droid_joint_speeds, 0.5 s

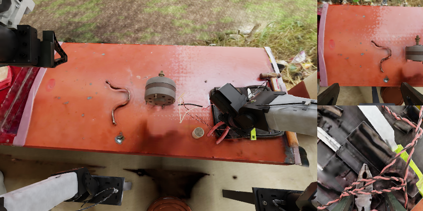R joints 42 98 50 -37 24 81, 259 -170 11, 33 -24 -91, -65 -76 -4, 46. L joints 14 76 98 -84 7 11, 270 358 309, 48 0 -88, 2 -100 1, 92. Camera 33 71 575, 43 6 -90, 7 -100 -4

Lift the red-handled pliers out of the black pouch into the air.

[0.00, -0.01, -0.01, 0.00, 0.00, 0.01, 0.51, 0.00, 0.00, 0.00, 0.00, 0.00, 0.00, 0.00]
